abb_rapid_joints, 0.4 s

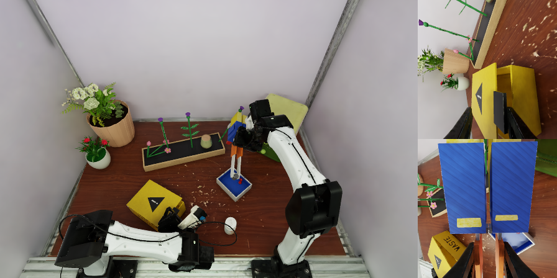R joints 11 98 96 -58 -15 26, 402 -176 219, 37 35 -86, -10 -90 -41, 33. L joints -87 103 65 -80 -62 -52, 156 74 136, 86 26 -44, -29 -45 -85, 42. Camera -113 -69 877, 64 2 -77, 0 -100 -2
T_ROB_R: MoveAbsJ [11.4,98.1,96.3,-57.9,-15.2,26.0], vmax, fine, tool0;
T_ROB_R: g_MoveTo 32.6;
T_ROB_L: MoveAbsJ [-87.4,102.8,64.9,-80.2,-61.5,-52.1], vmax, fine, tool0;
T_ROB_L: g_MoveTo 41.8;

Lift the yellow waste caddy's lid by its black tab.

T_ROB_R: MoveAbsJ [13.2,97.4,94.1,-56.4,-13.5,26.1], vmax, fine, tool0;
T_ROB_R: g_MoveTo 0.0;
T_ROB_L: MoveAbsJ [-84.6,89.5,65.4,-82.8,-65.0,-41.3], vmax, fine, tool0;
T_ROB_L: g_MoveTo 42.4;
